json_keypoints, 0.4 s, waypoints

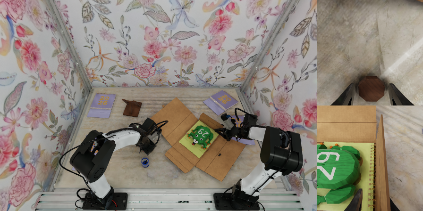R 371 -293 50, 53 61 -59, 74 -67 -2, 26. L 267 116 18, 18 -17 -97, -71 -70 -1, 50. Camera -136 65 878, 64 -1 -77, 0 -100 1
{"right": {"points": [307.4, -365.4, 121.3, 354.2, -277.4, 50.7, 388.3, -308.0, 50.0]}, "left": {"points": [245.3, 136.3, 133.8, 242.1, 91.1, 17.3, 291.8, 140.0, 17.9]}}

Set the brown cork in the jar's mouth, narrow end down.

{"right": {"points": [307.3, -365.4, 121.3, 354.3, -277.4, 50.7, 388.2, -308.0, 50.0]}, "left": {"points": [245.5, 136.5, 133.8, 248.6, 97.7, 17.4, 285.6, 133.7, 17.8]}}
